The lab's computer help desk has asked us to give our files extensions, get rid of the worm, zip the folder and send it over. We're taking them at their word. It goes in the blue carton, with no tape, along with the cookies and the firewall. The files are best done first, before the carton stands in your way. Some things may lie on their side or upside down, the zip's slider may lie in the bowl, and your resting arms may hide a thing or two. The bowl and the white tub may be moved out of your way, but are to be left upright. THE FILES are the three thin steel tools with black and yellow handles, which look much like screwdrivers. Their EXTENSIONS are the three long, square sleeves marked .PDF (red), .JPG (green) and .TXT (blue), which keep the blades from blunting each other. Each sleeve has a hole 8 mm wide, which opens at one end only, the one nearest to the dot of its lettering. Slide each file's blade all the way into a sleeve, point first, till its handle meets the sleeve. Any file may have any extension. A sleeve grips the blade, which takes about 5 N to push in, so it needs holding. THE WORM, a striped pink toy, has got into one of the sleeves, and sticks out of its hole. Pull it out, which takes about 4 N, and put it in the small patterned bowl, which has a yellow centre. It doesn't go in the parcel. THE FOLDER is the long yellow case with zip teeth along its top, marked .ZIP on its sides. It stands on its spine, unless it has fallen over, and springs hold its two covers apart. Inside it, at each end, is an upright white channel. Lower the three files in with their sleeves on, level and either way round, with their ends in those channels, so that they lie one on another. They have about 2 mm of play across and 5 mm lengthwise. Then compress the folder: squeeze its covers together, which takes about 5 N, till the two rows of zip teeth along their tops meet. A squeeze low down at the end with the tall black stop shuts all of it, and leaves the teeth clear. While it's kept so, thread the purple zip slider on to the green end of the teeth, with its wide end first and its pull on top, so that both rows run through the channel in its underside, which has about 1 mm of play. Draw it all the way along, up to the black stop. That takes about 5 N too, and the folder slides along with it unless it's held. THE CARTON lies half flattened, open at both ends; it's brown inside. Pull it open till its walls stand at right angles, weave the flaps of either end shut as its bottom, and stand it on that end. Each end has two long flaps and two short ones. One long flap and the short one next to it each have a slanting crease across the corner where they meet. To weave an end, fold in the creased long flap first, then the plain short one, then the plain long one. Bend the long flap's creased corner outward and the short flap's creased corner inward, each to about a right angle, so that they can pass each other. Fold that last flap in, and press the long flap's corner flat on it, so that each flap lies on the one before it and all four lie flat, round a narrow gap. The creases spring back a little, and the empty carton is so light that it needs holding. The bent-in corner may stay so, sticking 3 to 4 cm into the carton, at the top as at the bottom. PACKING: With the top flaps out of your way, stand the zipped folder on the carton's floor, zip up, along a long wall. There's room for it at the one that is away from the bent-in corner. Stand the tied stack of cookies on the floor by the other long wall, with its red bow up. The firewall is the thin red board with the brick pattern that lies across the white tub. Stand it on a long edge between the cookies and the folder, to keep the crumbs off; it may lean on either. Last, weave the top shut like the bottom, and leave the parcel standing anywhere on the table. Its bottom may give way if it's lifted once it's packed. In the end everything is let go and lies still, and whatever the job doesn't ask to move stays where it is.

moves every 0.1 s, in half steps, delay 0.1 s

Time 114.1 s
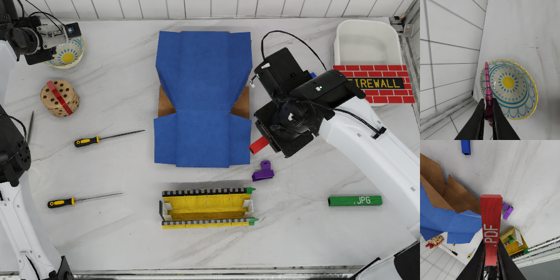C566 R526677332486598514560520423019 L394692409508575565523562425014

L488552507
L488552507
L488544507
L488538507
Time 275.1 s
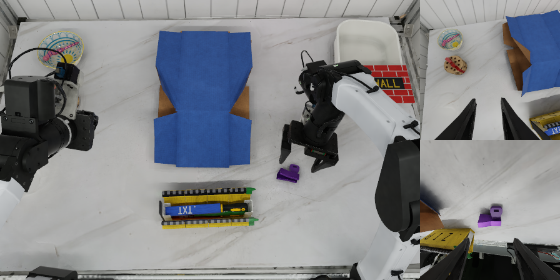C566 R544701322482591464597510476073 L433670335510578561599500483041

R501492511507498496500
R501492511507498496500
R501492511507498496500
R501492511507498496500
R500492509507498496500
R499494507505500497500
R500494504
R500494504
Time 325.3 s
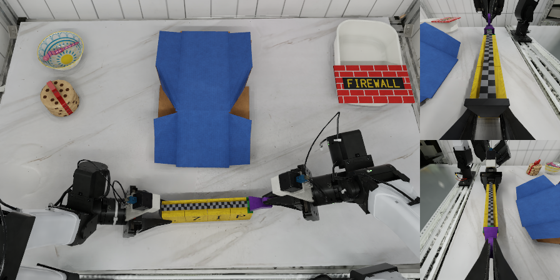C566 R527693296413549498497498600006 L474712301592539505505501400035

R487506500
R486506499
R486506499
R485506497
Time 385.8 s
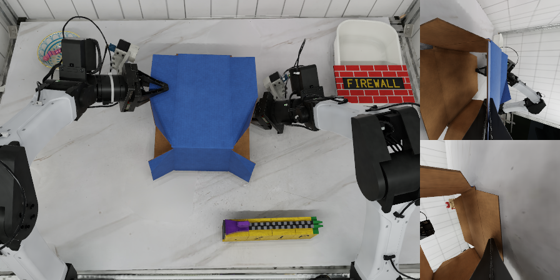C566 R516712361422560516559580487000 L474681357591536521537407500003

R511524494492504493500 L504498498
R510524493492504493500 L504498498
R524508494494504492500 L504498498501502497540
R540492495494504494500 L504498498501502497540
R568456491496502497500 L502500499499502498539
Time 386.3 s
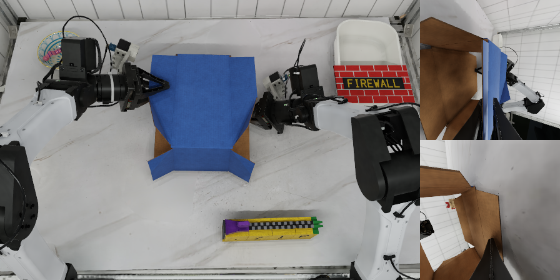C566 R516712361422560516559580487000 L474680357591535521536407500029

R589420489501502502500 L501506497498500501515
R577380475506502503500 L489512497499500503508
R540334465518498513500 L478520496497498504500
R506298456528494519500 L454512495
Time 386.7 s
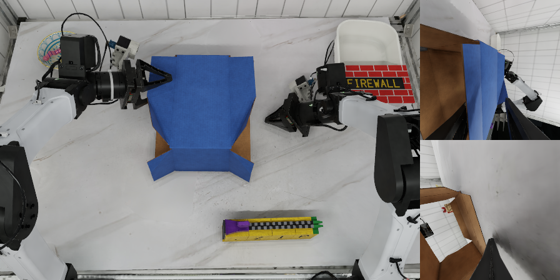C566 R532712359427567516562574475000 L474678358592534521535406499055

R488282456535492522500 L436506495
R488284456534494525500 L428500493
R493292452532494526500 L430498487497504504500
R494298446528494528500 L441504482496506505500
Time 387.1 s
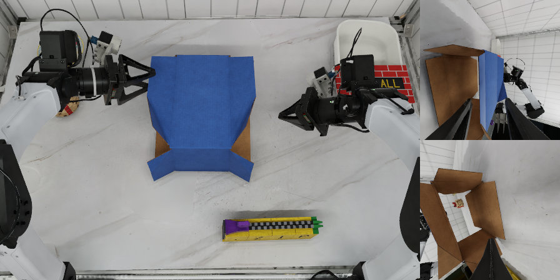C566 R537688350428566522562575478000 L464675360591534524535406499055

R492296443527494529500 L448512478493506504500
R490290442529494530500 L462522475490506503500
R491280444532494531500 L474526476489506501500
R477318474537498532500 L488526477489506501500
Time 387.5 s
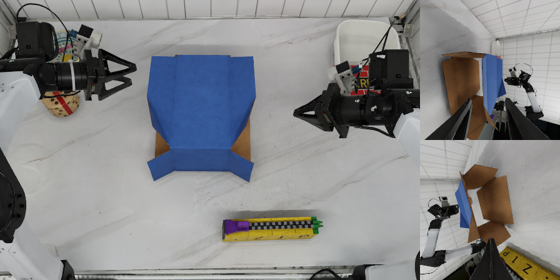C566 R541669342427563526559578478000 L456673361590535524536407498055

R465360503538500534500 L496524480491504500500
R450430542538500534500 L500522482494504501500
R441476576542498532500 L499520485494502501500
R432494597545498530500 L499520485494502501500
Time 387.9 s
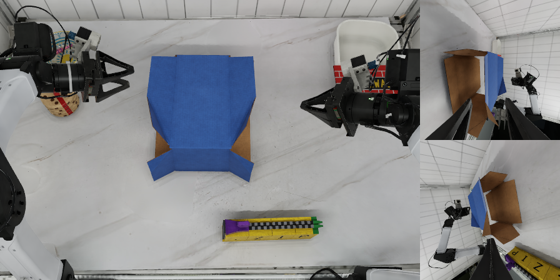C566 R541663342426557535552582476000 L455673360591535523536407499055

R431494613552498529500 L497520486494502501500
R439470607557500526500 L497520486494502501500
R444446600560498525500 L498520488
R450418576560494523500 L498520488
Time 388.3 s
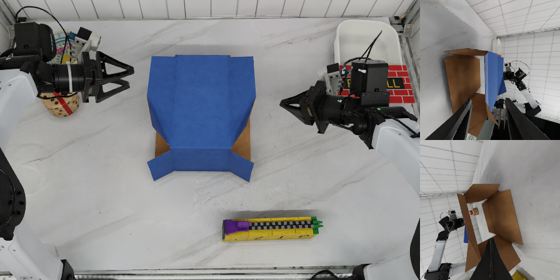C566 R536680354425554539547584474000 L455673359591535523537407499055

R454406558554492521500 L498520488
R460398535549488519500 L498520488
R463398520543486518500 L498520488
R464402510538484516500 L498520488
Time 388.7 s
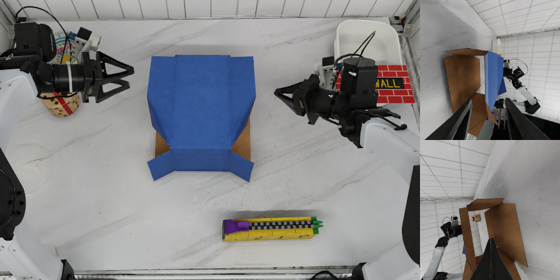C566 R534683363426547548543588481000 L455673359591535523537407499055

R463406504534484514500 L499518489
R465408503533482514500 L497518490
R464410501533482514500 L498516492
R464410501533482514500 L499516494
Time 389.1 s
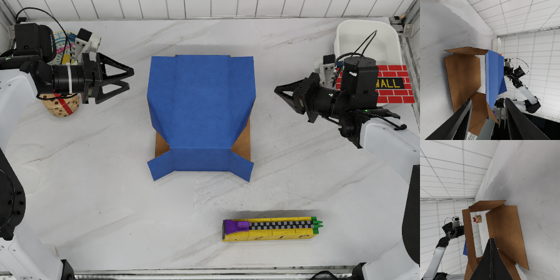C566 R534682364426546549543588482000 L454674359591536522537407499055

R464410501533482514500 L499516494
R464410501533482514500 L499516494
R464410501532482513500 L499516494
R463410499532482513500 L500516496
R463412499532482513500 L500516496
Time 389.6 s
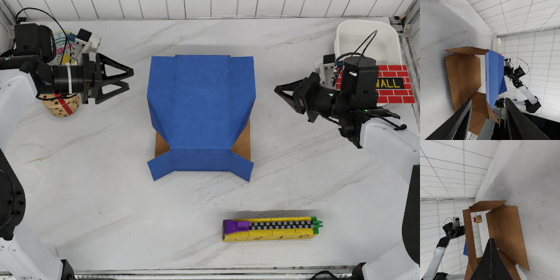C566 R534682364426546549543589482000 L454674358591536522537407499055

R463410499532482513500 L500512496
R463410499532482513500 L500510496
R463410499532482513500 L500508496
R463410499532482513500 L500508496
R463410499532482513500 L501508497
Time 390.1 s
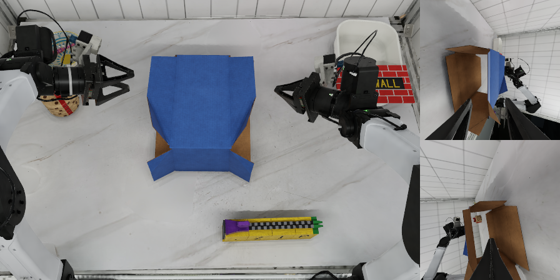C566 R534682364426546549543589482000 L454675358591536521537407500055

R466412500530482514500 L501508497
R476418501529486512500 L499506498
R484428504525490509500 L499506498
R488442504520492508500 L501506497
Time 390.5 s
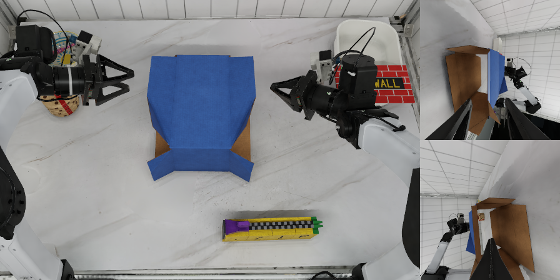C566 R531678363423541548541590489000 L454675358591536521537407500055

R488448504518492509500 L501506497
R488450504517492507500 L499506498
R488452504517492507500 L499506498
R490452503517492507500 L499508498
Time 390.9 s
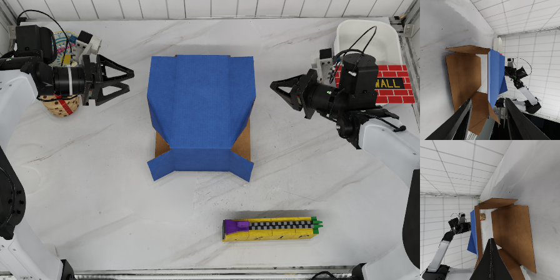C566 R531677363422540548541591490000 L454675358591536521537407500055

R490452503517492507500 L501506497
R491452505517492507500 L499506498
R491454505516494505500 L499506498
R491454505516494505500 L501506497
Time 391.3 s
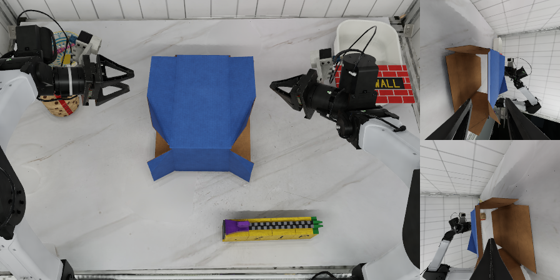C566 R531677363422540548540591490000 L454675358591536521537407500055

R491454505516494505500 L499506498
R491454505516494505500 L501506497
R491454505516494505500 L499506498
R491454505516494505500 L499506498
R493458504514494506500 L499506498
R495468503512496505500 L499506498
R496484500506496503500 L501506497
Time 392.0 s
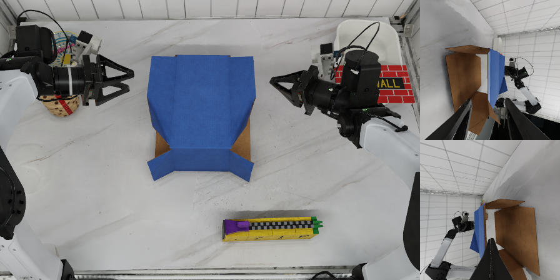C566 R530672363421536549539592496000 L454675358591536521537407500055

R497494499 L501506497
L501506497
L499506498
L499504498
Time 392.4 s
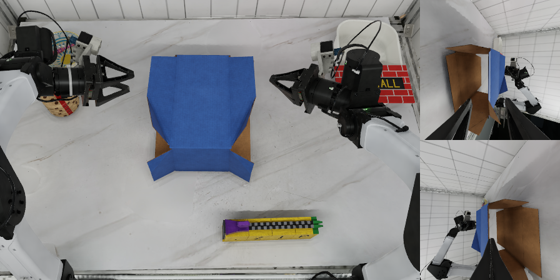C566 R530671363420535548538592497000 L454675358591536521537407500055

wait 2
R501498502500500500540 L500504500500500500460
R501500502500500500540 L500504500500500500460
R501502502500502500524 L500502500500500500463
L500502500500500500483
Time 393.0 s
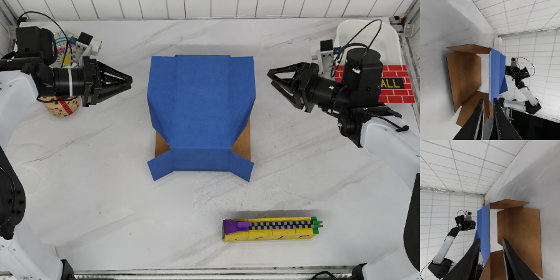C566 R530670363419534548538593498038 L454675358591536521537407501010

R502504499
R502506499
R502506499
R502506499
R502506499
R502506499
R486508499499500498500
R471508497500500496500
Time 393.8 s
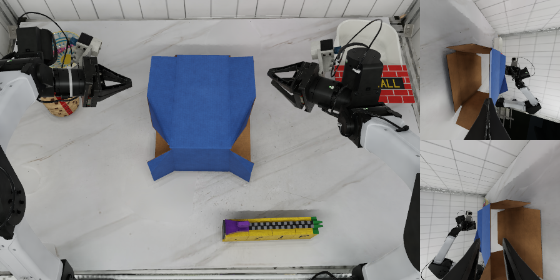C566 R529670363419534549538593499039 L454676358591536521537407501000

R458512497502500495500
R456514503502502495500
R463518508502504495500
R469524510500506496500
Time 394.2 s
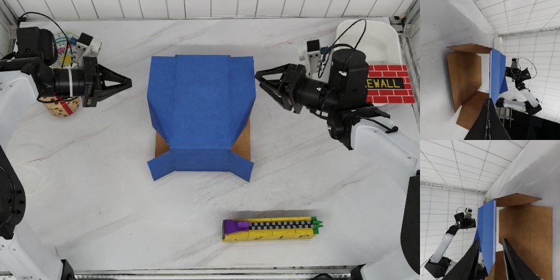C566 R522670362418534546539592501039 L454676358591536521537407501000

R471532513498506496500
R473538514496508497500
R482540514494508497500
R486536512494506497500
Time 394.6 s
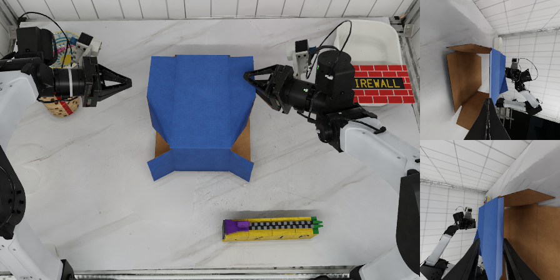C566 R516670362418533547539592503039 L454676358591536521537407501000

R490534512494506497500
R488536511494506497500
R485536510495506498500
R492532511496506497500
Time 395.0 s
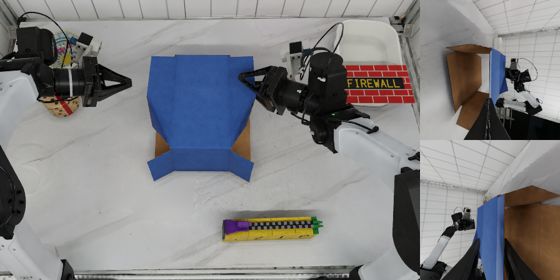C566 R514672362419534547540592502039 L454676358591536521537407501000

R492532511496506497500
R492534511495504496500
R493534508494504497500
R496534509494504497500
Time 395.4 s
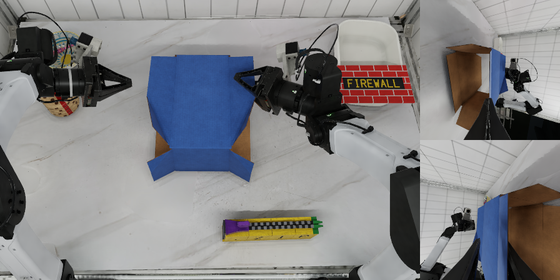C566 R511672362419533548539592503039 L454676358591536521537407501000

R500528509495504496500
R503526510496504497500
R502526508496504497500
R502526508496504497500
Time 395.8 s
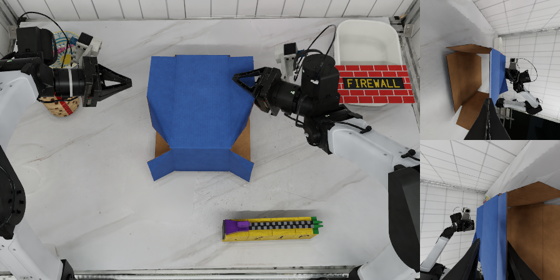C566 R511673362419534548540592502039 L454676358591536521537407501000

R502528508494504497500
R502530508494504497500
R502530508494504497500
R502530508494504497500
R502530508494504497500
R502530508494504497500
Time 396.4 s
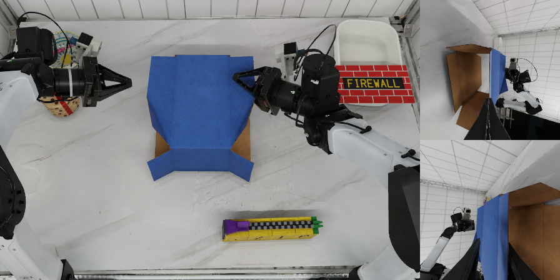C566 R511673362419533548539592503039 L454676358591536521537407501000

R501526506494504497500
R502514504
R500504500
hold
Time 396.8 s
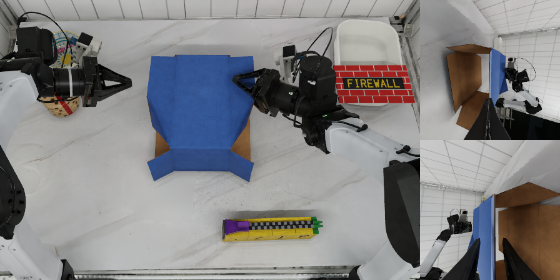C566 R511676363420536549541591500039 L454676358591536521537407501000

hold
hold
hold
R500502500500498500461
R500502500500498500461
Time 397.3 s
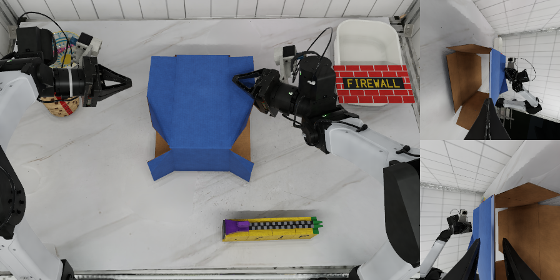C566 R511676363420536549541591500039 L454676358591536521537407501000

R500502500500498500484
hold
hold
hold
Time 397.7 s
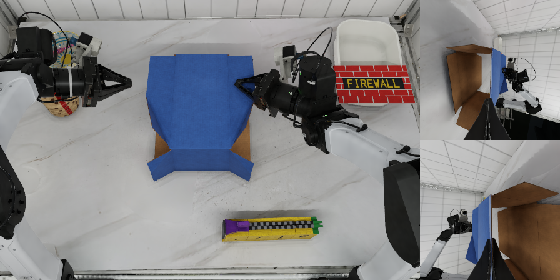C566 R511676363420536549540592499003 L454676358591536521537407501000

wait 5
R506492503502496499497 L504498498500496500500
R510482511502494499497 L507498496500494500500
R521484523499484498497 L515492490500486500500
R532486535500478500497 L521476489504482500500
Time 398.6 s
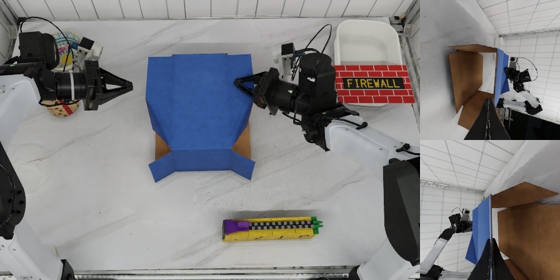C566 R511675363419536547541591501003 L454678357591536521536407503000

R526492524498480501497 L516462496508484503500
R521498514495478503497 L522454504514480504500
R514500504495476503497 L522462507512478505500
R514496509495474503497 L521472498507476505500
